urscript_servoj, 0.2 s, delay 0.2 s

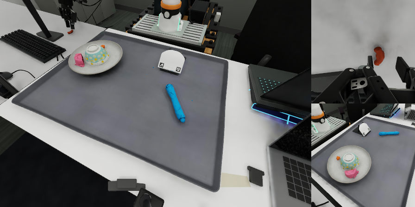R joints -117 53 55 -113 -47 150 -31, 339 -559 25, 34 -5 -94, 14 99 0, 42. Camera 900 303 421, -51 -22 -83, -42 91 2
servoj([-2.0441, 0.9200, 0.9672, -1.9685, -0.8189, 2.6213, -0.5419])
rq_move(133)

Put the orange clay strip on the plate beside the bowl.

servoj([-1.9977, 0.9905, 0.9447, -1.8975, -0.8177, 2.6036, -0.5867])
rq_move(135)
